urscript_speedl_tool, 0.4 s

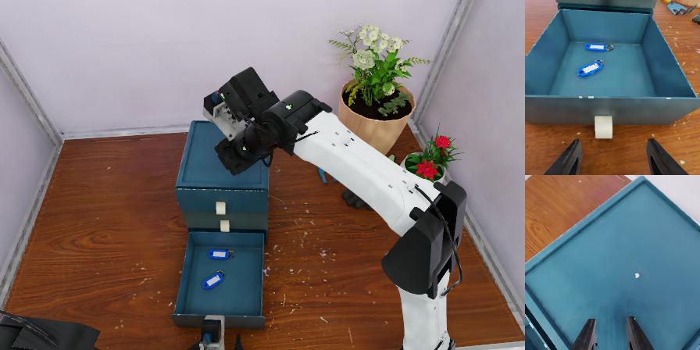R -66 521 493, -44 79 43, 70 0 72, 25. L -77 729 201, 7 48 88, 100 -6 -4, 60. Camera 776, 0 76 65, 100 0 0

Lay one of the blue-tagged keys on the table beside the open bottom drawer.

speedl(in_tool([-0.002, 0.000, 0.001, 0.01, -0.03, 0.00]), a=5) # right
rq_move(187) # right
speedl(in_tool([0.114, -0.059, -0.035, -0.09, -0.33, 0.03]), a=5) # left
rq_move(154) # left
